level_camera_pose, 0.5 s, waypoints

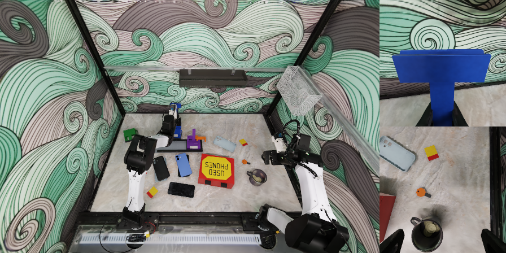R 428 704 384, -2 85 53, 100 -1 6, 93. L -87 729 715, 13 13 98, 99 2 -13, 22. Camera 894, 1 77 64, 100 -1 0
R607676346498585553600499506093 L478682429513513598599502487022

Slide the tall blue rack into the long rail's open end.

L467666421510503599599501490000
